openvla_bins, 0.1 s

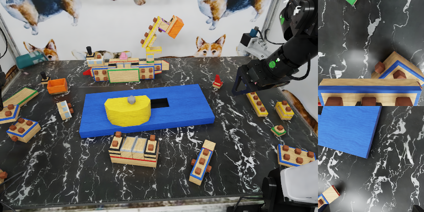R 236 -45 542, -30 43 85, 90 -17 41, 79. L -481 0 604, 2 78 63, 95 -21 22, 13. Camera 505, 0 -74 -67

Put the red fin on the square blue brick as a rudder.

128 128 128 128 128 128 219 131 128 128 128 117 119 0
